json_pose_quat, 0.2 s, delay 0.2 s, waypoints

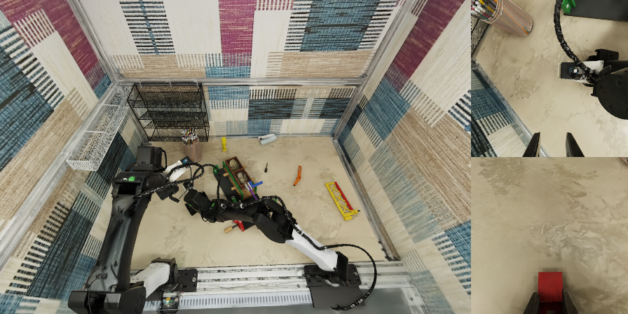R 340 262 13, 63 50 -60, 62 -79 -1, 20. L 277 288 274, 54 -3 -84, -68 -60 -42, 23. Camera -111 61 889, 62 -2 -78, -3 -100 0
{"right": {"position": [0.340, 0.262, 0.013], "rotation": [0.151, -0.846, -0.289, -0.421], "gripper": 0.020}, "left": {"position": [0.277, 0.288, 0.274], "rotation": [0.112, -0.857, 0.431, -0.260], "gripper": 0.023}}

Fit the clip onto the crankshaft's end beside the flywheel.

{"right": {"position": [0.335, 0.252, 0.033], "rotation": [0.153, -0.846, -0.290, -0.420], "gripper": 0.014}, "left": {"position": [0.276, 0.288, 0.274], "rotation": [0.113, -0.856, 0.432, -0.260]}}
